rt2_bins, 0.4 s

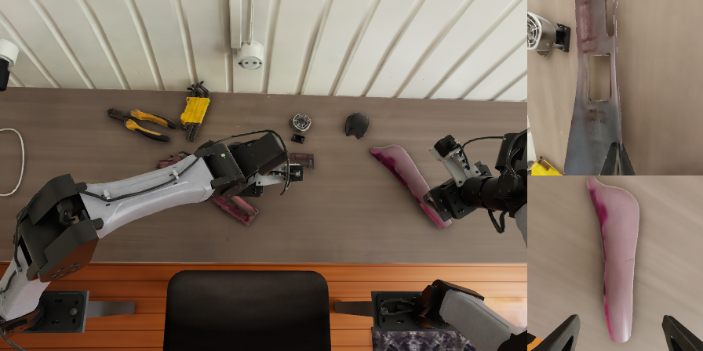R 240 -433 95, 30 13 -94, 50 -86 5, 75. L 298 -40 44, 38 -22 -90, -92 0 -39, 1. Camera 18 -13 865, 31 -6 -95, 0 -100 6

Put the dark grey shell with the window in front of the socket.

0 128 128 128 128 128 128 49 128 128 118 131 138 121 255
